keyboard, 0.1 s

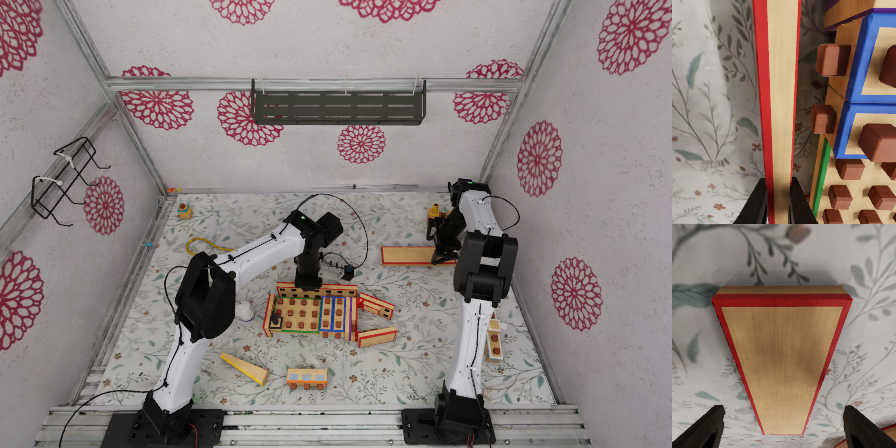R 282 843 589, -26 96 0, -1 0 -100, 86. L -79 823 459, -1 100 1, -5 1 -100, 16. Camera 890, -1 77 63, 100 1 0

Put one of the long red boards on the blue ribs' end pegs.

L> s1 x16
